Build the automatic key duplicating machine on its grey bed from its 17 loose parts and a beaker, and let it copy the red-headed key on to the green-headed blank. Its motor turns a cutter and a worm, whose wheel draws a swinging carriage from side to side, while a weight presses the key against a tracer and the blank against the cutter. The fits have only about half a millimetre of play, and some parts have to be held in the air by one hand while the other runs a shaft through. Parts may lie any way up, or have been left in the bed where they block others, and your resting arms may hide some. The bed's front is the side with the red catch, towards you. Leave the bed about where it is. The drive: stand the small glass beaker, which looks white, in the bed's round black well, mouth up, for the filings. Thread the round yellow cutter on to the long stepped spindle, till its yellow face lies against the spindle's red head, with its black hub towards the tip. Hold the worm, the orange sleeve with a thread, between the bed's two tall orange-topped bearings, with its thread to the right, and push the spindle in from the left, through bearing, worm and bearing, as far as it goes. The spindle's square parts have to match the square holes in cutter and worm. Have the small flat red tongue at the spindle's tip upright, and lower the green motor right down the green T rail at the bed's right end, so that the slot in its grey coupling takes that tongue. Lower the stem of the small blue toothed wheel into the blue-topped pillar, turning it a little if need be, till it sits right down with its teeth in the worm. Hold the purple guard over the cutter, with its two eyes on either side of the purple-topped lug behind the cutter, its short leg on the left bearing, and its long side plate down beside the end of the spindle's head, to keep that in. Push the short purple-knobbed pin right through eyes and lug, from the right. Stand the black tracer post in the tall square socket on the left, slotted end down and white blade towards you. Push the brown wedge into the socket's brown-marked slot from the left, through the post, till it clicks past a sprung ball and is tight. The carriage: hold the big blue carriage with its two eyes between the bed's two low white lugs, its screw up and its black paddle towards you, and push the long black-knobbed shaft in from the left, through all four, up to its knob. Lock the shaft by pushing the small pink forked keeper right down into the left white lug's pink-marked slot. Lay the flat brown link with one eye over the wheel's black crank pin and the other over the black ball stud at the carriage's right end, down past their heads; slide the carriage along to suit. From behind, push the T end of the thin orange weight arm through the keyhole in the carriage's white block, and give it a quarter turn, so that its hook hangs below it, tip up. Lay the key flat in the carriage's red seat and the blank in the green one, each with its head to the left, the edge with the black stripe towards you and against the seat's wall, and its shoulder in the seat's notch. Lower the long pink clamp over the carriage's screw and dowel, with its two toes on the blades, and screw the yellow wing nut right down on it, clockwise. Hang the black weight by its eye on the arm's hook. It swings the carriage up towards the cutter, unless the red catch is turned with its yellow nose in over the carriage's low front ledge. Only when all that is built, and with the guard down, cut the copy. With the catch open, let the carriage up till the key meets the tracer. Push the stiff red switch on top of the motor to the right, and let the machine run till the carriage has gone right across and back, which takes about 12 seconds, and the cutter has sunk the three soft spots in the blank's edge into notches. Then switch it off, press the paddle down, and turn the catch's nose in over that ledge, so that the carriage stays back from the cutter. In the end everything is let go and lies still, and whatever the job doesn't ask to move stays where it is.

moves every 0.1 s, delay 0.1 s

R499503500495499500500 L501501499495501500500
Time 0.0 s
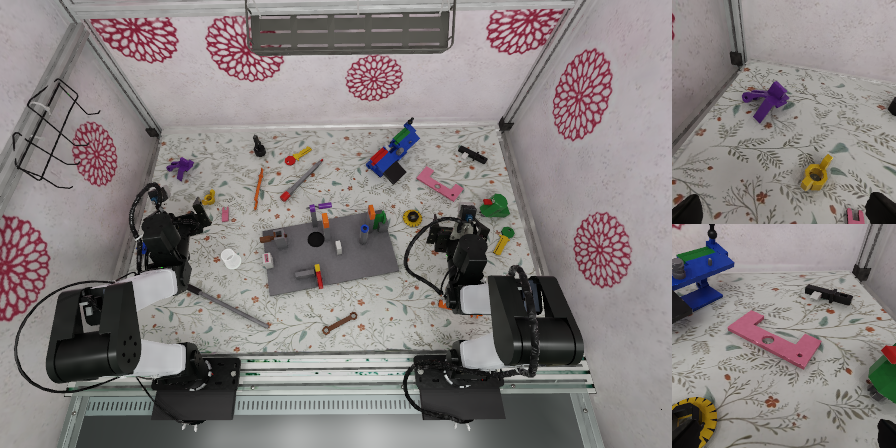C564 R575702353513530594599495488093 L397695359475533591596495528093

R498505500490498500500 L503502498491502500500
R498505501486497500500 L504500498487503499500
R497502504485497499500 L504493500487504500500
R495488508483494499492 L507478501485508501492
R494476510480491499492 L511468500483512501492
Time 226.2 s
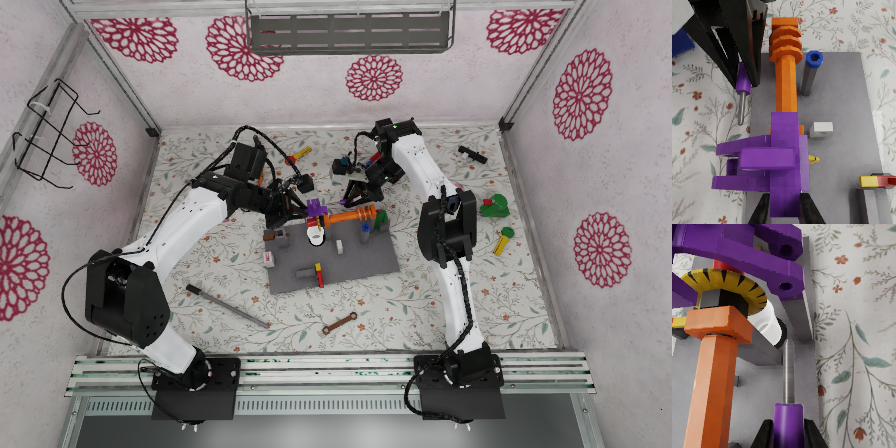C564 R503699361433569472481521596014 L480685346569571514519500402016

L500508499
L500506499
L500504499
hold
hold
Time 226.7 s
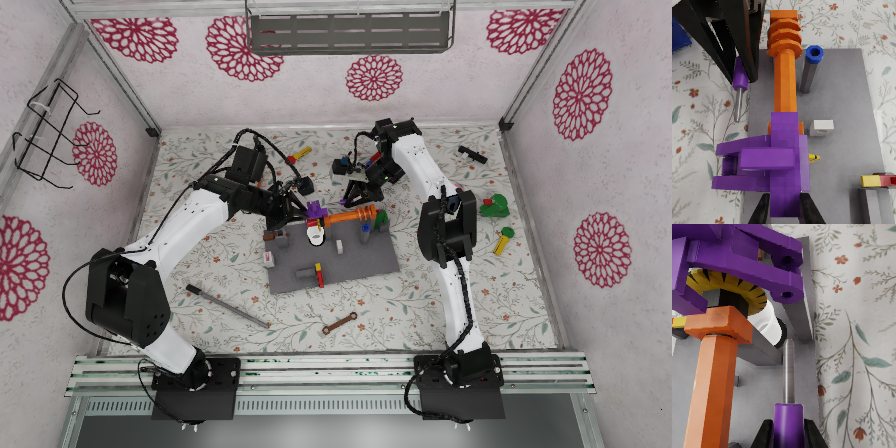C564 R503699361433569472481521596014 L480687346569571513519500402016

hold
hold
L500504500
L500506500
L500508500
L500506500
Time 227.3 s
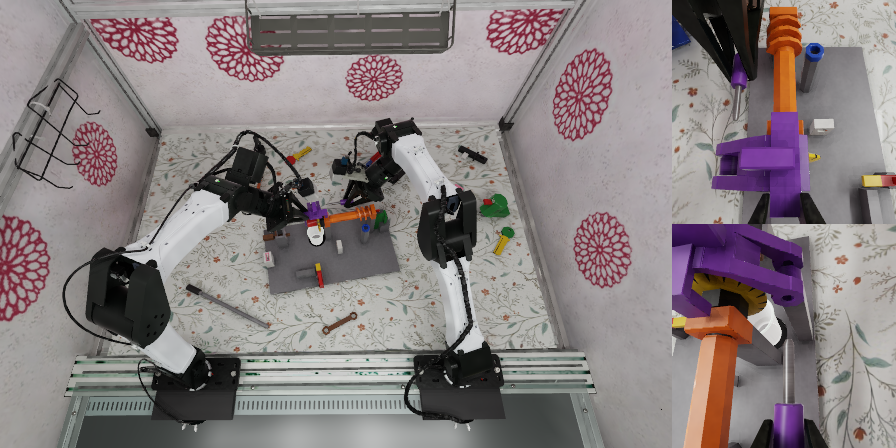C564 R503699361433569472481521596014 L480688346569571513519500402017

L500503500
hold
hold
hold
L500501500
L500502501
L500502500
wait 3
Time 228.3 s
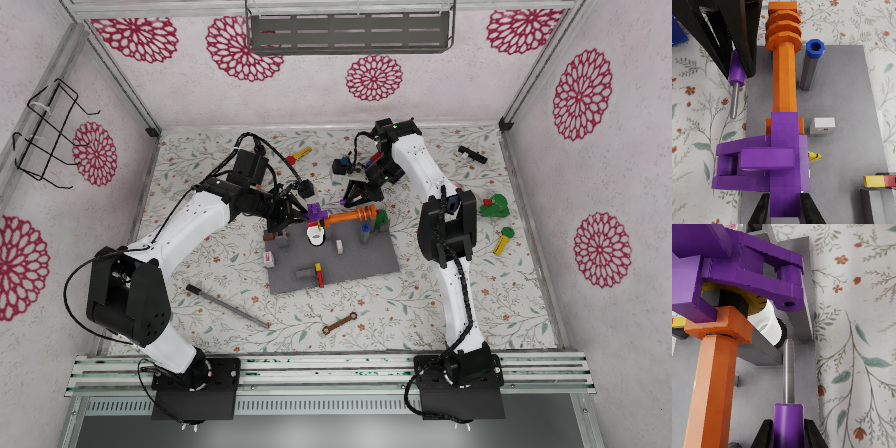C564 R503699361433569472481521596014 L480689346569571513519500402017

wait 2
R496499499
R493499499
R491499499
R492499500
R489499500502499501490
R489498500503498501490
R488498501503498501490
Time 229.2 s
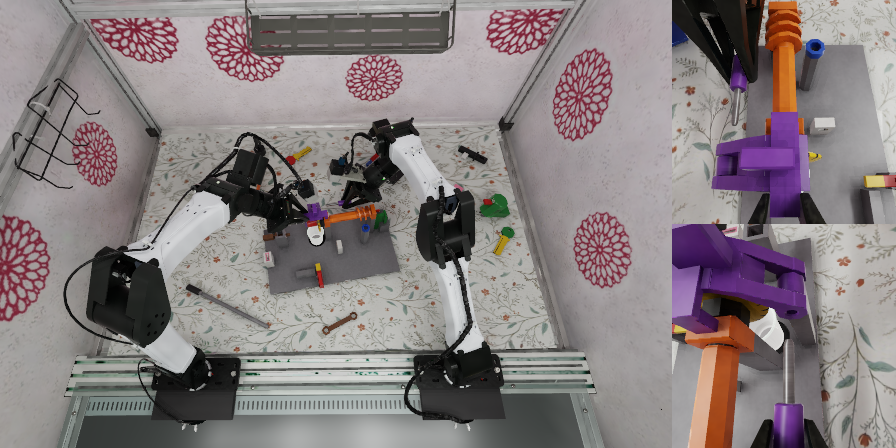C564 R502699361433569471482523596014 L480689346569571513519500402017

R491498501503499501490
R493498503503499501490
R496498504503500501490
R497498504503500501490
R497498504503500501490
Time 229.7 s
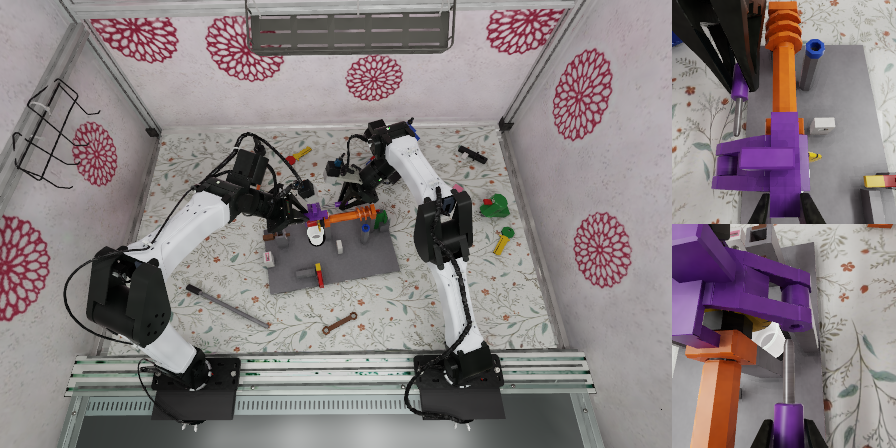C564 R500699360434569470481523595014 L480689346569571513519500402017

R497498504503500501490
R497498503
R498498501
R498498500
hold
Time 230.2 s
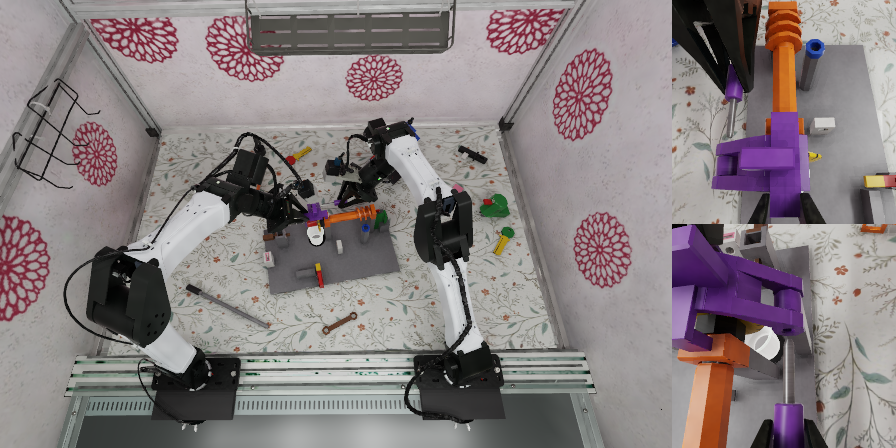C564 R499699361433569472481520596014 L480689346569571513519500402017

hold
R501503499
R501503499
hold
hold
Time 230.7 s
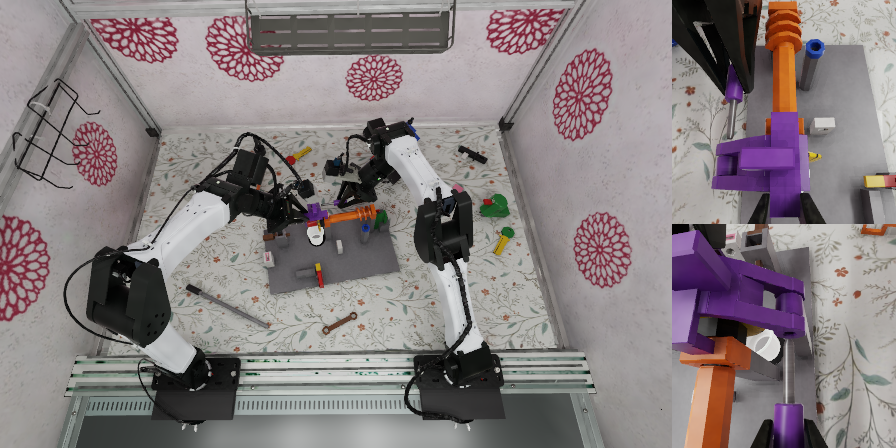C564 R499699361433569472481520596014 L480689346569571513519500402017

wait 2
R499500500
R498500500
R497500500
R496500500
R495500500
R495500500
R494500500
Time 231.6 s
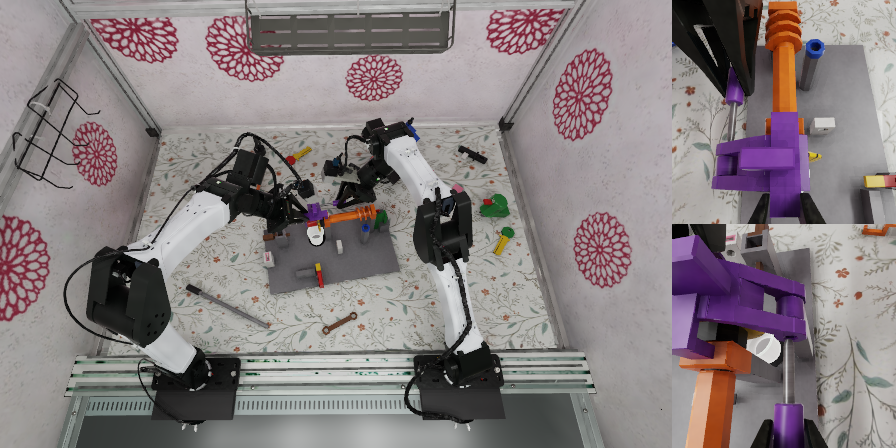C564 R498699360433569472481520596014 L480689346569571513519500402017

R494500500
R495500500
R496500500
R496500499
R497499499
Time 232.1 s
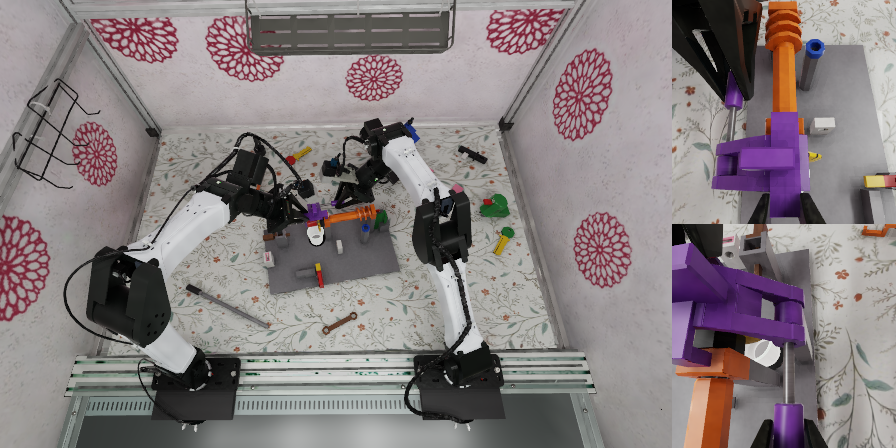C564 R497699360433569472481520596014 L480689346569571513519500402017

R497499499
hold
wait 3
R501499500500499499490
R502499499500499497490
R501499499500499497490
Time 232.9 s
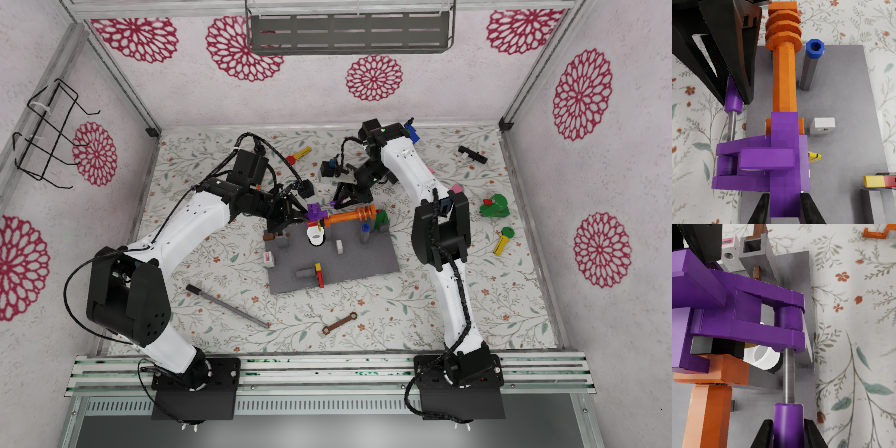C564 R496699360434570472481519596014 L480689346569571513519500402017

hold
hold
hold
hold
hold
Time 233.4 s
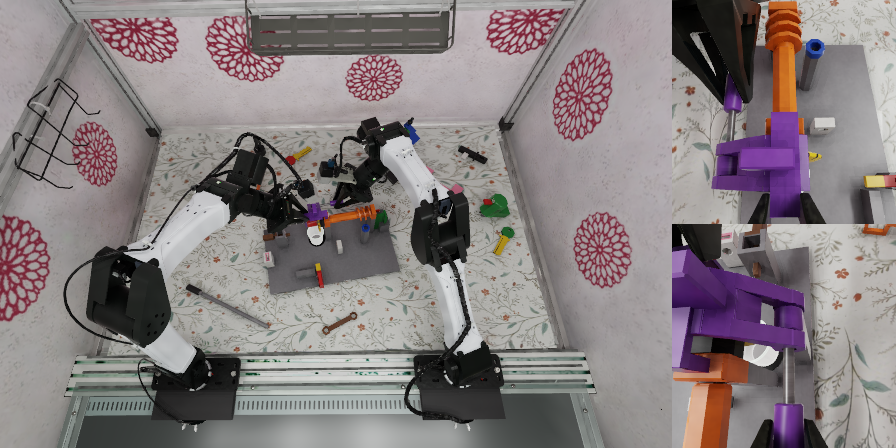C564 R497699360436572473480518596014 L480689346569571513519500402017

hold
R501500498497500501490
R500500498
R500501498
R499501498
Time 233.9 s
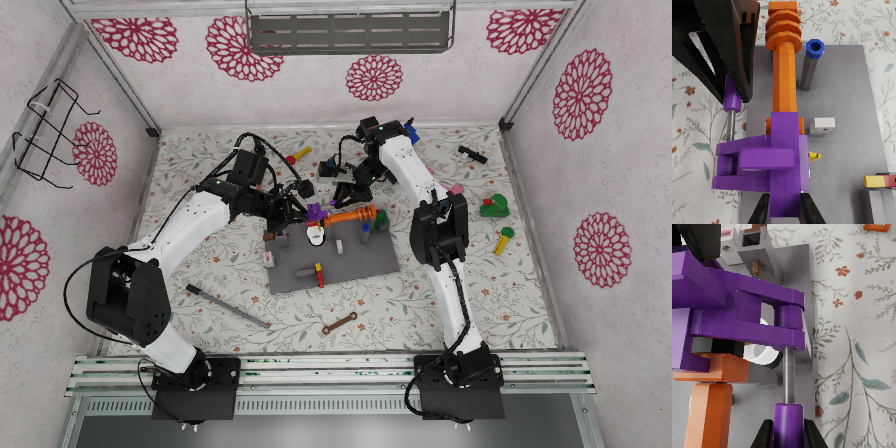C564 R497699360437572473480519596014 L480689346569571513519500402017

R499501498
R498500498
R498500499499500503490
R498500499
R498500499
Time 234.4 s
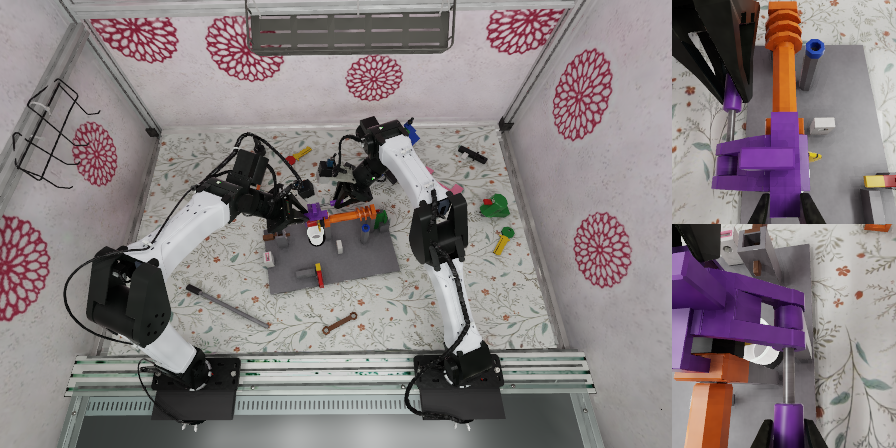C564 R497699360437572473480519596014 L480689346569571513519500402017

R498500499
R498500499
R498500499
hold
hold
hold
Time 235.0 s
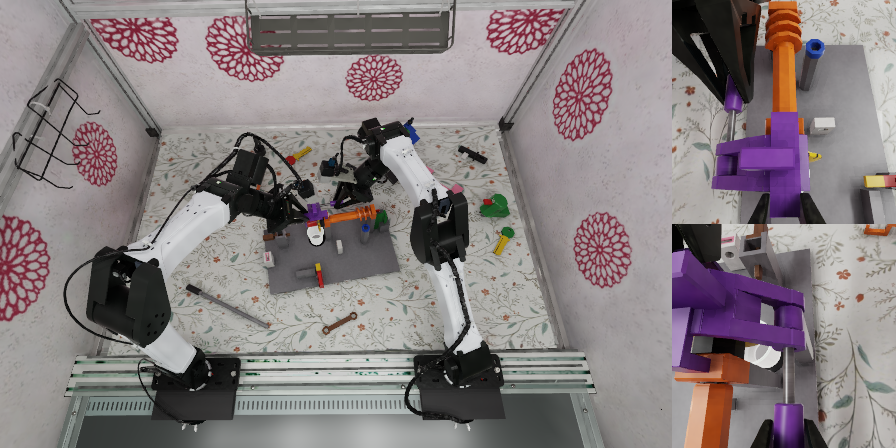C564 R497699360434570472481521596014 L480689346569571513519500402017

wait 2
R499498500
R498497499
R498498499
R498498499
R499497499
R499497499
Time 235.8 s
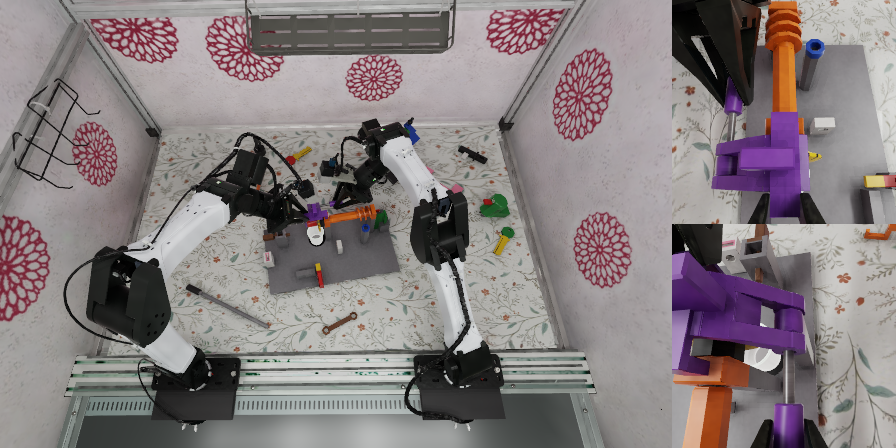C564 R496699360433569471480521596014 L480689346569571513519500402017

R500497499
R500497499
R500497499
R500497499
R500497499
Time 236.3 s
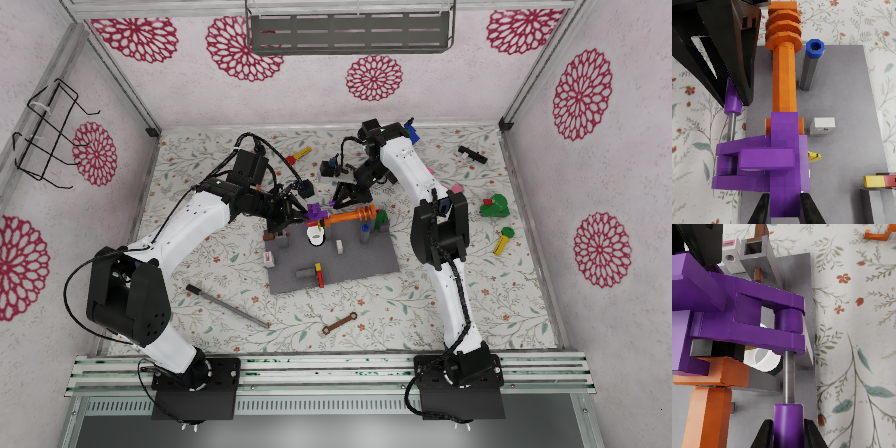C564 R496699360433569472480520596014 L480689346569571513519500402017

R500498499
R500498499
hold
hold
hold
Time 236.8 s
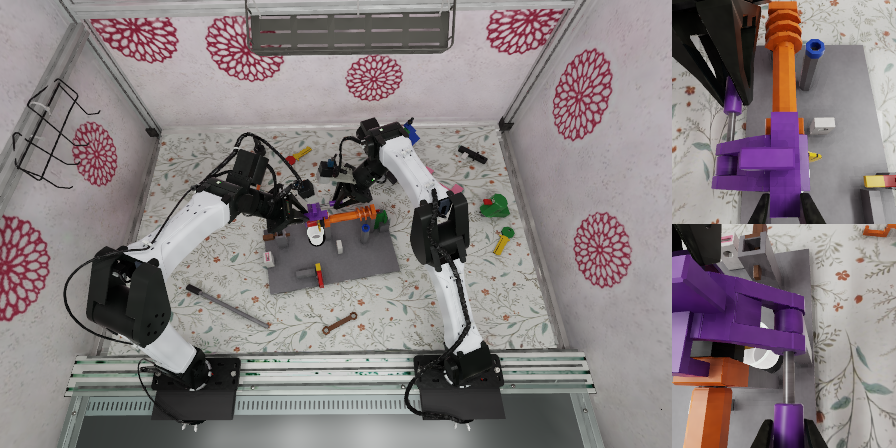C564 R496699360435571473481519596014 L480689346569571513519500402017

hold
R499498500
R498498500
R497498499499500501490
R496498499
R495498499
R493498498
R493498498
R494498499
R495498499
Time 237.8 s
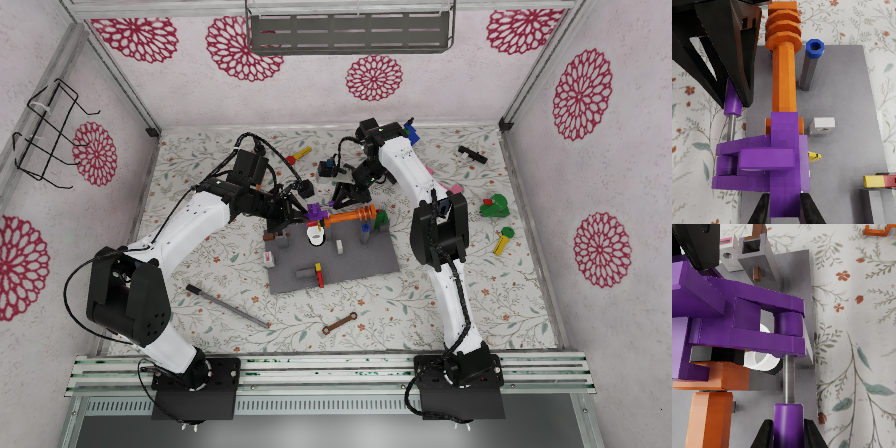C564 R495699360435571472481520596014 L480689346569571513519500402017

R495498499
R496498499
R496498499
R496498499
R496498499
R497498499
R498498500
R498498500
R498498500
R498498500
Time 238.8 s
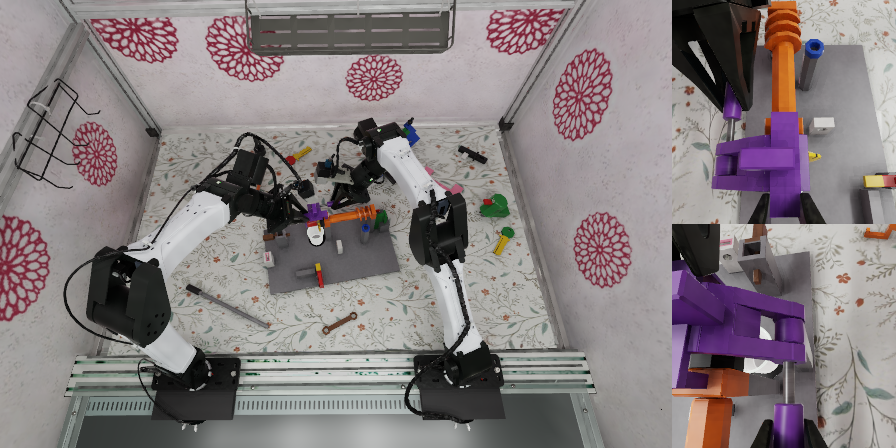C564 R495699360435571473481520596014 L480689346569571513519500402017

R499498500
R499498500
R499498500
R499498500
R499498500
R499499500
